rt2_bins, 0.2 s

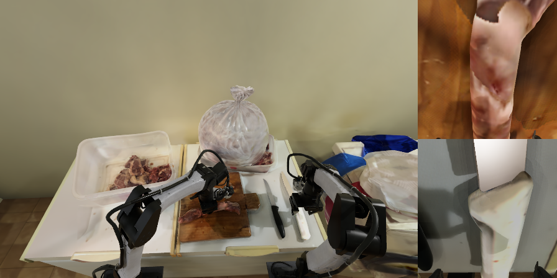R 218 -366 70, -19 0 -98, -2 -100 0, 63. L 265 28 74, 0 -1 -100, -97 -25 1, 62. Camera -89 6 886, 68 0 -74, -3 -100 -3

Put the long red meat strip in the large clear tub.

0 121 129 144 127 121 128 78 128 128 120 127 129 128 82
